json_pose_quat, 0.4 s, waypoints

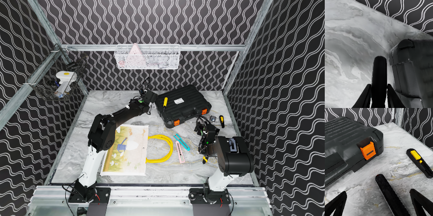R 390 -347 65, 88 -23 -41, -29 -95 -10, 92. L 528 36 97, 69 3 -72, 28 -93 24, 22. Camera -120 -68 882, 62 1 -78, 1 -100 0
{"right": {"position": [0.390, -0.347, 0.065], "rotation": [0.040, 0.825, -0.151, 0.542], "gripper": 0.092}, "left": {"position": [0.528, 0.036, 0.097], "rotation": [0.057, 0.911, 0.178, 0.368], "gripper": 0.022}}

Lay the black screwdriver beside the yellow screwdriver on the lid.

{"left": {"position": [0.524, -0.104, 0.139], "rotation": [0.174, 0.893, -0.009, 0.416], "gripper": 0.000}}
